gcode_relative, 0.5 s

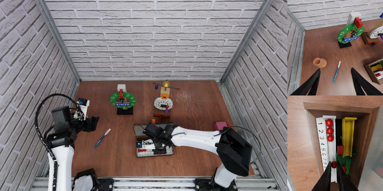R 187 -13 56, 14 16 -98, 98 8 16, 15. L 272 319 239, 76 -17 -63, -21 -98 2, 72. Camera -108 50 896, 62 0 -79, 0 -100 0

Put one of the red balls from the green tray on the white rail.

T1 G91 G1 X-0.4 Y0.6 Z-13.4 A0.1 B0.0 C0.2 S11.0
